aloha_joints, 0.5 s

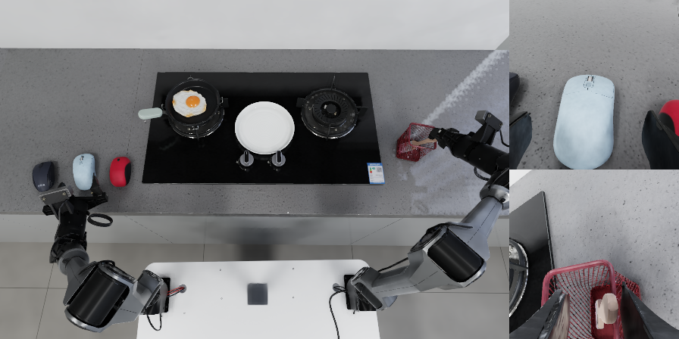R joints -48 99 -83 49 63 -37, 382 -499 126, 72 19 -66, -24 -84 -49, 35. L joints 58 79 -27 70 -43 -44, 282 489 62, 89 25 -39, 24 -97 -6, 79. Camera -3 4 893, 36 0 -93, -1 -100 -1
[1.009, 1.387, -0.468, 1.229, -0.753, -0.765, 0.79, -0.834, 1.720, -1.445, 0.855, 1.092, -0.644, 0.35]

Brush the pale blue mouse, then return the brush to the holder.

[1.009, 1.387, -0.468, 1.229, -0.753, -0.765, 0.81, -0.943, 1.616, -1.410, 0.886, 1.188, -0.678, 0.36]
